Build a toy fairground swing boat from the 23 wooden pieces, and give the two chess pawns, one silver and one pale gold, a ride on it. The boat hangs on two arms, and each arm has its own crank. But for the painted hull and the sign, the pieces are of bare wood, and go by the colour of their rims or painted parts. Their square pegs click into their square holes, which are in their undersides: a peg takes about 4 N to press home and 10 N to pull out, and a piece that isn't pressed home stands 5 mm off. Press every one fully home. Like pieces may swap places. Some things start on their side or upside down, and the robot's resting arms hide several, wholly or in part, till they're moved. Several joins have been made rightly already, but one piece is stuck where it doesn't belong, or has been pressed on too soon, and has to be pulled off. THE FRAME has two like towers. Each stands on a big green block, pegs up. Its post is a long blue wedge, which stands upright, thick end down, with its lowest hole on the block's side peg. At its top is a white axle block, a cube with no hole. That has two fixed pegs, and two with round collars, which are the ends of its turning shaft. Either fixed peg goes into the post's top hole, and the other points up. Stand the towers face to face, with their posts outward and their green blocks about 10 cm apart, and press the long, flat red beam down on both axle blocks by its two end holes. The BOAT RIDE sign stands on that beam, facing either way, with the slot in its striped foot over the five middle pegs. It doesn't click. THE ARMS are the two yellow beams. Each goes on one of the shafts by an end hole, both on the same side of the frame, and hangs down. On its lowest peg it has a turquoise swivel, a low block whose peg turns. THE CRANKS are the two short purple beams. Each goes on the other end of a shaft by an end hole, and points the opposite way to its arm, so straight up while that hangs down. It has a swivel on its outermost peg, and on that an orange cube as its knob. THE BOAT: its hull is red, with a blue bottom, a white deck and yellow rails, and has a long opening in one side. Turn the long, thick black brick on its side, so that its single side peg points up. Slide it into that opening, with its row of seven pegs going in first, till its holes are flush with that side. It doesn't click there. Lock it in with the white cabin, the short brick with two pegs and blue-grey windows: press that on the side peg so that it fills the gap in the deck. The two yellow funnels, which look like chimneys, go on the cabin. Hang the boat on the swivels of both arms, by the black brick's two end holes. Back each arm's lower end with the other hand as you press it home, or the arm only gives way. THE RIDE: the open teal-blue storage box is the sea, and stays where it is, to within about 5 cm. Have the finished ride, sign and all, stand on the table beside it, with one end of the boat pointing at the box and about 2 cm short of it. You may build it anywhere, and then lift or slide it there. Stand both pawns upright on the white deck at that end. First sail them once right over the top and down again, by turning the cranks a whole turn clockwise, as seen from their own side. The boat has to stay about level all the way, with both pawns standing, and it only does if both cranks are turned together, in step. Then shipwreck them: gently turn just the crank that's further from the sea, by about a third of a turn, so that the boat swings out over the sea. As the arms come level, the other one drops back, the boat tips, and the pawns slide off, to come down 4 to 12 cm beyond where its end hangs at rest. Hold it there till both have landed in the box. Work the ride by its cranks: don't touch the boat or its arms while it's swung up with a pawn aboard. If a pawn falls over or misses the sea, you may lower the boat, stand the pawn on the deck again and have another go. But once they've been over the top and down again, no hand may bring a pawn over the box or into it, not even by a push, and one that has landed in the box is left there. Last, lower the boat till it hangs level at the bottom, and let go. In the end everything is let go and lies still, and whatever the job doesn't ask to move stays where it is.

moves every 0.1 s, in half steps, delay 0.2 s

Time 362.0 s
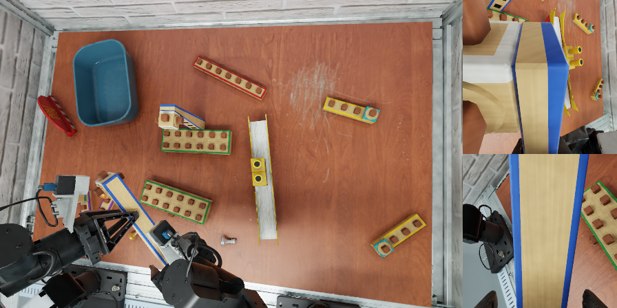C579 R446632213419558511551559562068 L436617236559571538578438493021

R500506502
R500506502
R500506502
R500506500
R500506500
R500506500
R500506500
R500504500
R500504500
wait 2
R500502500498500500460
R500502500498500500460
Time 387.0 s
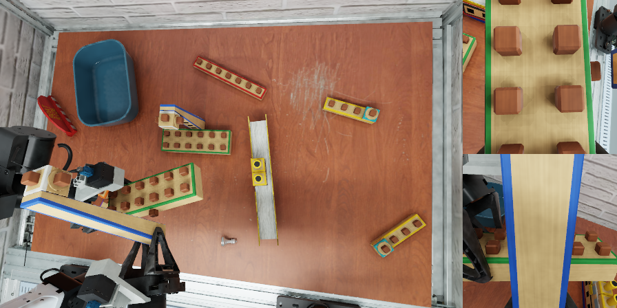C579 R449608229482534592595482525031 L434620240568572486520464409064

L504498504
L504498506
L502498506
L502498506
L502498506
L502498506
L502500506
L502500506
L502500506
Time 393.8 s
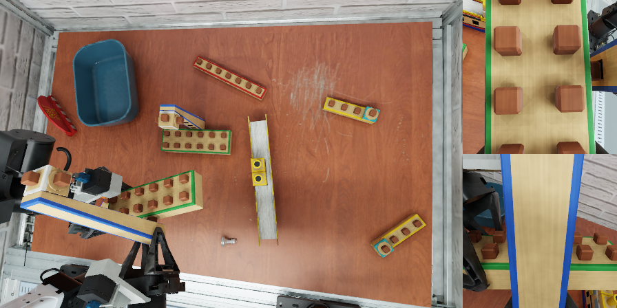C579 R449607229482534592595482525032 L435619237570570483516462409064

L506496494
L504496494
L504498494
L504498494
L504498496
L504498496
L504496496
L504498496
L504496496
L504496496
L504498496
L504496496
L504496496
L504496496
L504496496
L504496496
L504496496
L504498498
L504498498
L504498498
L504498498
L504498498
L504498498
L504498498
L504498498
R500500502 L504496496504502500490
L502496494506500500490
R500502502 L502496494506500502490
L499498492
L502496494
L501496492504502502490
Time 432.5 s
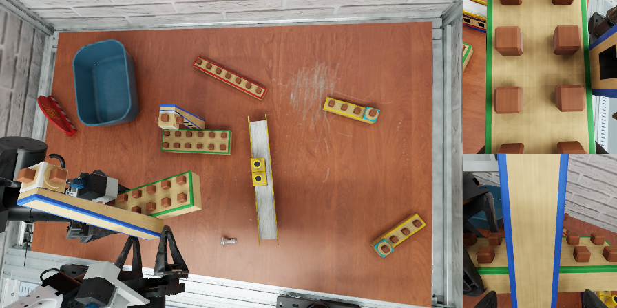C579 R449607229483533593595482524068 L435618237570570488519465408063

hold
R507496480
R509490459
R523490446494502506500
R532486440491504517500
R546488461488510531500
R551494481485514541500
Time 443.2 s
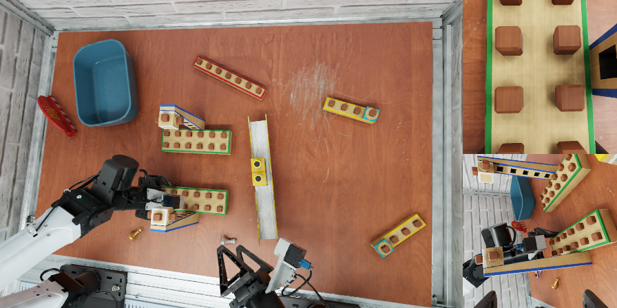C579 R481629218441539571534591478068 L435673238551586497494500400064

L500500500500500500528
L496502496
L496502494
L493502492
L493502492
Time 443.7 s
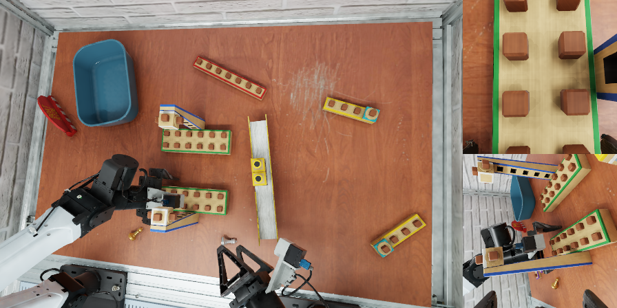C579 R481629218441539571534591478068 L436673239552585498494501400093

L493504492
L493504492
L493502492
L493504492
L493504492
L493504492
L493504492
L493504492
L493504492
L493504492
L493502492
L496502496
L496502498
hold
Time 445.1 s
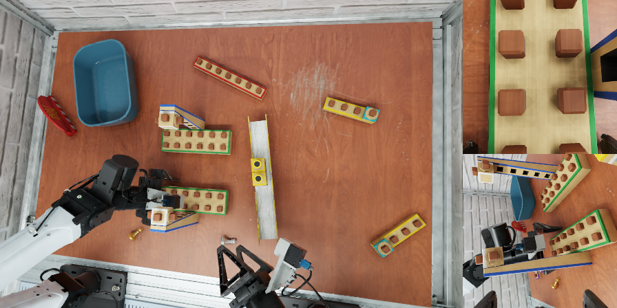C579 R481629218441539571534591478068 L435673238552586497494500400093

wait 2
R499484514504496496500 L492490501
R500468528507492492500 L486480501
R495456552513482483500 L476460504
R484438565519468481500 L467442510
R475440552521464485500 L473438516508502497500
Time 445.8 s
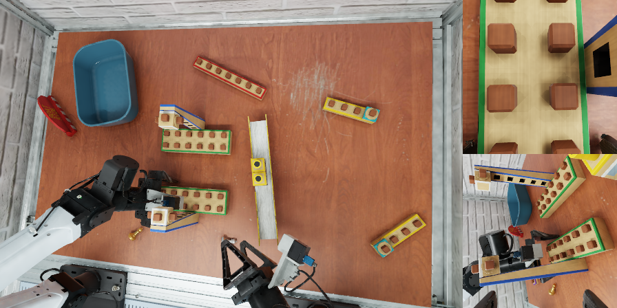C579 R483630222445542572537590476068 L434673237550586494494497400093

R467444550525456484500 L468436528508502495500
R461446555529450482500 L458444533506504496500
R467444548527458486500 L462454529506504496500
R469446554529460486500 L454452529508506495500
R469454550529460486500 L448448527506508498500
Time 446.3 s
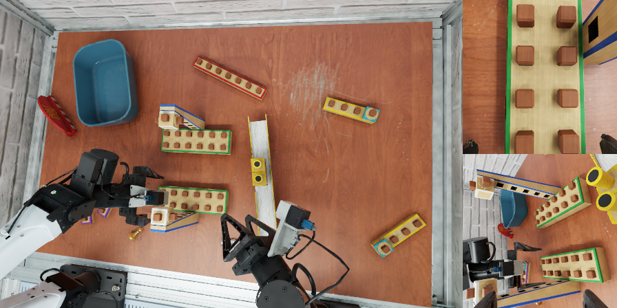C579 R484627234443547567551584484068 L427667239550587496496497400093

R473452554529462486500 L444444532508508495500
R476456568531462484500 L439438510508508495500
R477462574533458480500 L440440474506510496500
R478464562529464484500 L455448461504510498500
R478470566531462482500 L490462445504508498500
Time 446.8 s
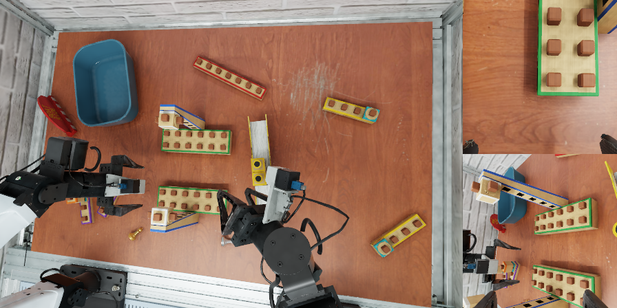C579 R483626246439550561563578500068 L416661246550586498498498400093

R476476568531460482500 L519486427500508498500
R480478559527466484500 L524498432498506498500
R482488563527464482500 L529498448
R482490565529462480500 L528496466
R482490559523466484500 L525496476506496498500
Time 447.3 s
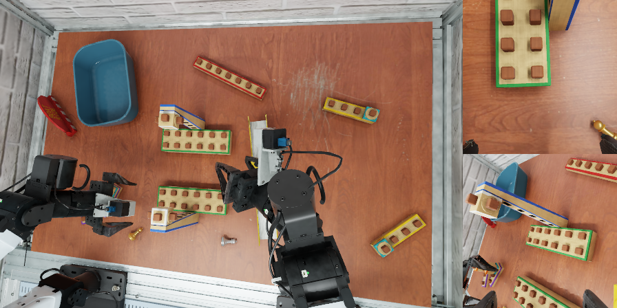C579 R482626261435552556571568519068 L413656235550586495493498400093

R484502561521466483500 L521494483506496498500
R484512559521464481500 L517494491506496498500
R486510555519468483500 L516496495506496498500
R486518557519466481500 L512496495506496498500
R486524559517464479500 L510494497506496500500
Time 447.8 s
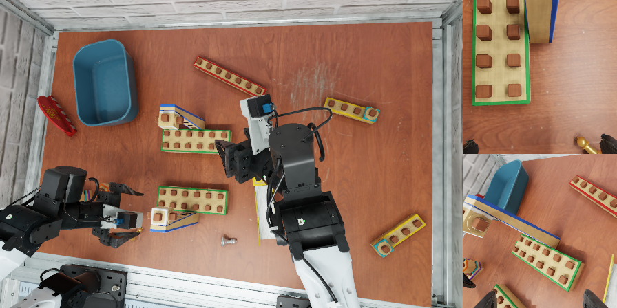C579 R481628275433554552574553540068 L418657229551586494493497400093

R486518555517468483500 L508492499506498500500
R488530557515468481500 L508492501508498499500
R487538553515466481500 L504494502506498500500
R487532553513468483500 L502494502506498500500
R489542555513468481500 L502494504506500500500
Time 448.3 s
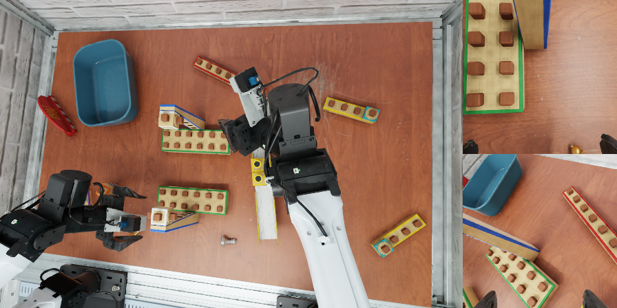C579 R480634288434558547573538556068 L419658227551586494494496400093

R489546555513468481500 L502494504508500499500
R487544553513468483500 L502494502508500499500
R489554553513468481500 L502494502506500500500
R489560551511468481500 L500492504506500500500
R491560553511470481500 L500492506506500500500
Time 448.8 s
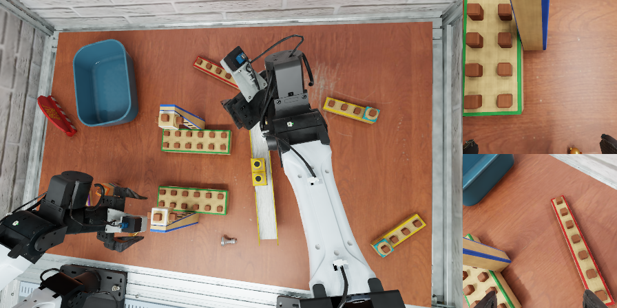C579 R480642301435562543568522570068 L420658226551586494494496400093

R491566551511472481500 L500492506506500500500
R495568542509474481500 L500492506506500500500
R496558532505478486500 L500492506506500500500
R496552524503482488500 L500492506506500500500
R497546518501484490500 L500492504506500500500
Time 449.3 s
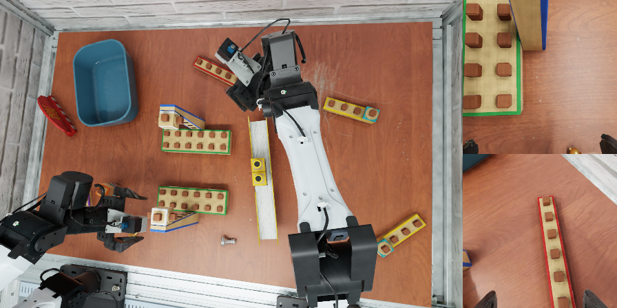C579 R479652313436566540558507581068 L420658226551586494494496400093

R495542516501486492500 L500494504506500502500
R494536506498490496500 L500496504
R496536502496492496500
R496534500496492498500
R494534504496492498500
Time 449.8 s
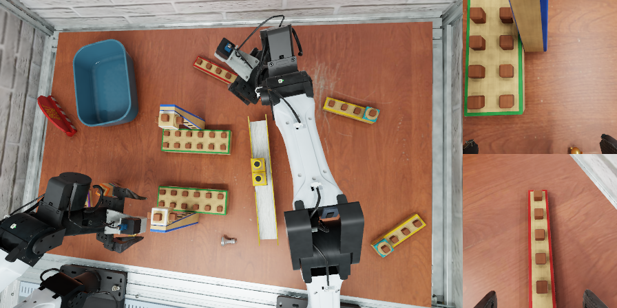C579 R479657318438568539553500585068 L420657226552586495494498400093

R494532502496492500500
R494532500494494500500
R496530498494494500500
R494528500494494500500
R496526500496494500500
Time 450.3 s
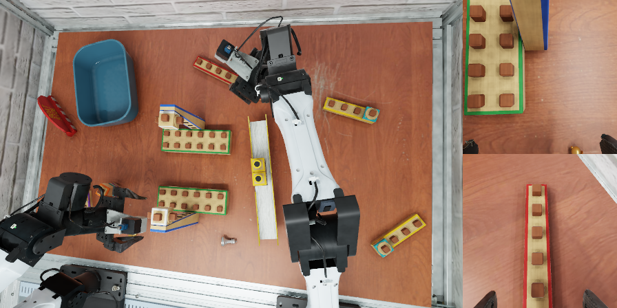C579 R479661319439569538551498586068 L420657227551586496494499400093

R496526498494496500500
R496526494494496500500
R496524494494496502500
R494522494494496502500
R494522494494496502500
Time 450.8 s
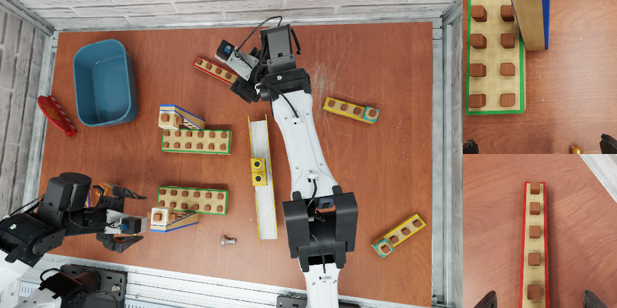C579 R479662320439570538550497587068 L420657227551586496494499400093

R494522494494496502500
R494522494494496502500
R494522494492496503500
R494522494492496503500
R493520492494498502500
R495514492494498504500
R495510492496498504500
R493510492496498504500
R493510492496498504500
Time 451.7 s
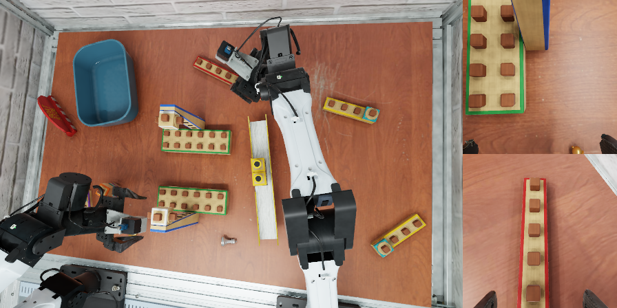C579 R479663320439570537550497587068 L420657227551586496494499400093

R494508494496498504500
R494506494496498504500
R494506494496498504500
R494506494496498504500
R494506494496498504500
R494506494496498504500
R494506494496498504500
R494506494
R496508494
R498508496
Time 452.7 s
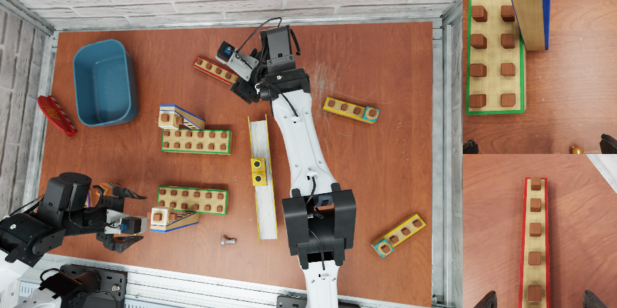C579 R479663320439570537549498587068 L420657227551586496494499400093

R498508496
R500508496
R500508498
R494518500
R490528503
R490524503
R494510506
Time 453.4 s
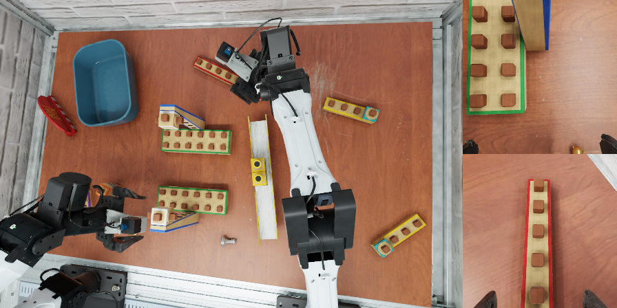C579 R478664320438570536549499587069 L420657227551586496494499400093

R487504513
R481504519
R479508519
R477512514
R473510510
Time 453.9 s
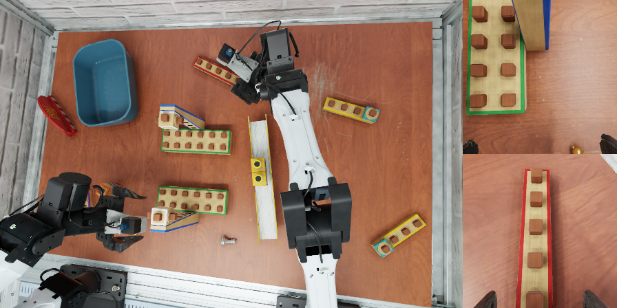C579 R478668321438570535549500587069 L420657227551586496494499400093

R471504512
R473502514
R475502512
R479502509
R482502507
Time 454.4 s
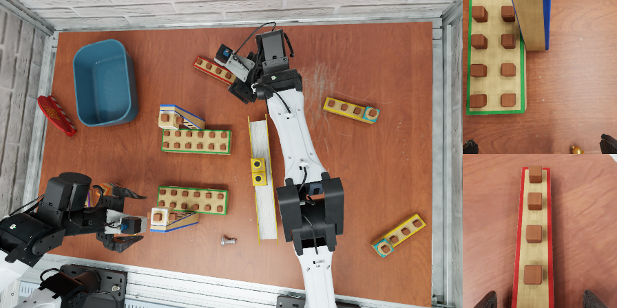C579 R475672322437570535549501587069 L420657227551586496494499400093

R484500507
R484498507
R485496509
R484496507
R486496507
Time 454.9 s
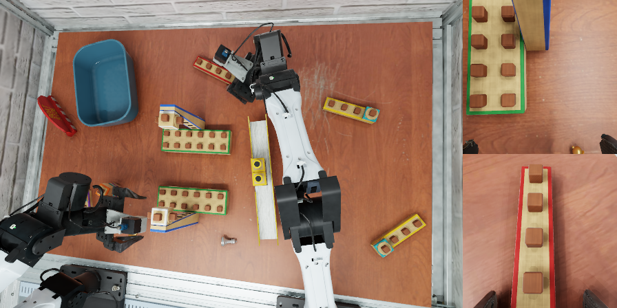C579 R474673323437570534549501587069 L420657227551586496494499400093

R486496505
R488496505
R488496505
R488496505
R488496505
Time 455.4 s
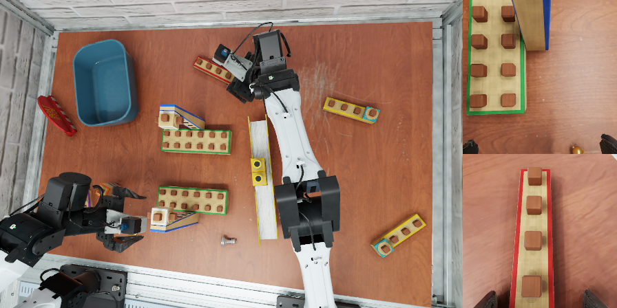C579 R474673323437569535549501587069 L420657227551586496494499400093

R488496503
R488498503
R490498503
R492498503
R494498502
R494498502
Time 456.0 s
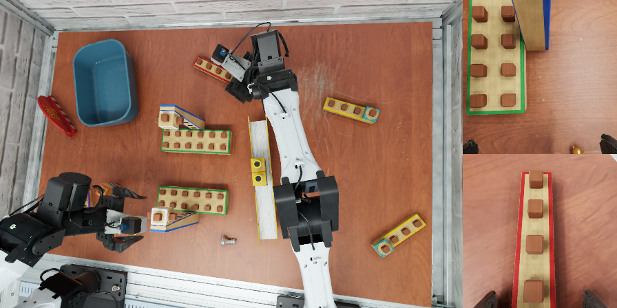C579 R473673323437569535549500587069 L420657227551586496494499400093

R494498502
R494498502
R494498502
R494498502
R494498502
R496498502
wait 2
R502504498
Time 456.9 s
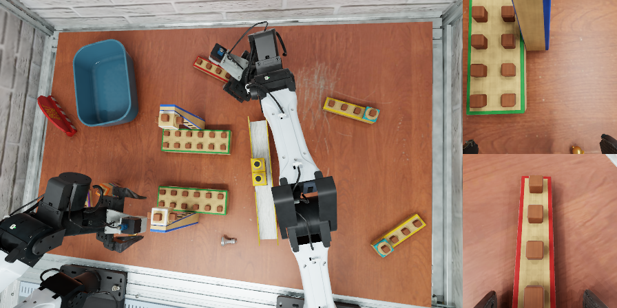C579 R472672324438570536549499587069 L420657227551586496494499400093

R502502498
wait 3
R502502498498500500460
R502502498498500500460
R502502498498500500460
R502502498498500500469
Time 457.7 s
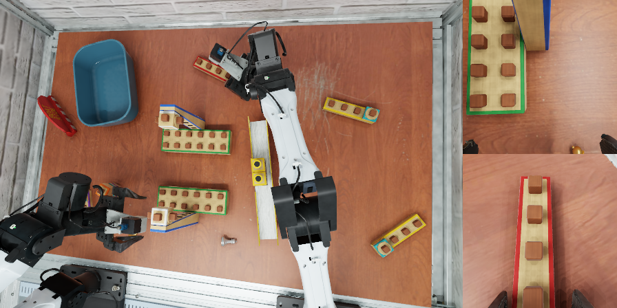C579 R472672324438570536549499587041 L420657227551586496494499400093

R502502498498500500469
R502502498498500500469
hold
hold
hold
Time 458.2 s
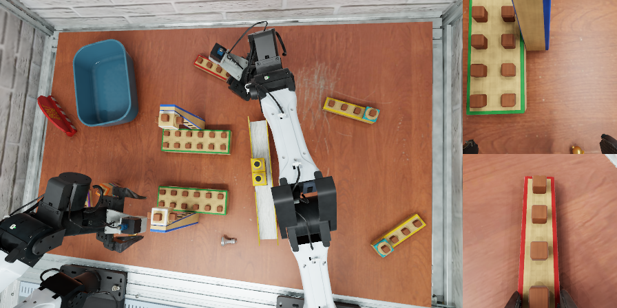C579 R472672324438570536550499587031 L420657227551586496494499400093

hold
R502488498 L492496493500492496500
R502476498 L485490485499486492500
R510448499500502500490 L481486479497476486500
R516422503502504500490 L478490475491468485500
R518410507506506502490 L483496479487470485500
R524388504508510501490 L487496483487470483500
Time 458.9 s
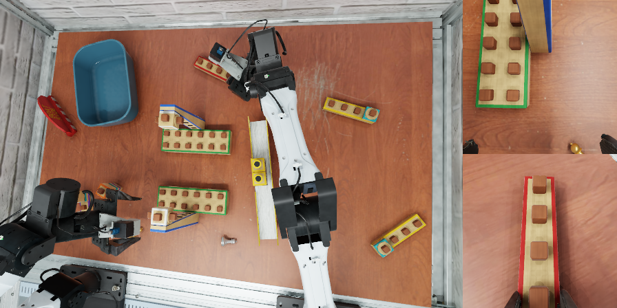C579 R473671323439571534550502587031 L418654226554584503500503400093

R528370498510516501490 L489494487485470481500
R532348496512520501490 L489492487487470481500
R528360502516516503490 L493496490489478487500
R526360500518518503490 L495496488487480485500
R525374490514522503490 L495496490485478483500
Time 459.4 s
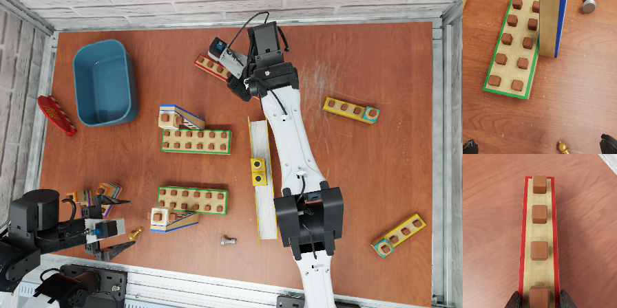C579 R475661320441573534554504584031 L416650225561578512518500402093

R527380484512526501490 L491494491485474479500
R521362485516528503490 L493490492486472477500
R519348485520530503490 L495486492484472475500
R515346481522532505490 L498486494484474475500
R506352474522532505490 L498484498484474475500
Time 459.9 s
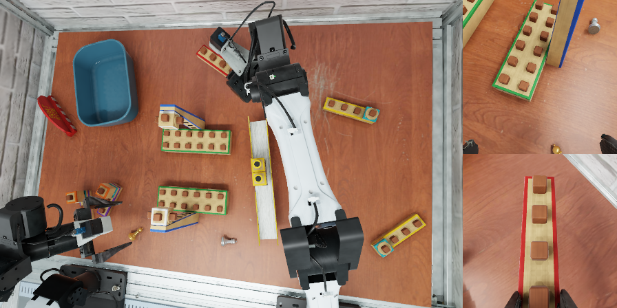C579 R479648316447574540565505576031 L414646225567572519532495405093

R498360466520532505490 L498484498484474473500
R494368464518532505490 L500484500484476473500
R491372460518534503490 L500482502484476473500
R493376452518538503490 L502480504484478471500
R493382448516538503490 L502480506486478471500
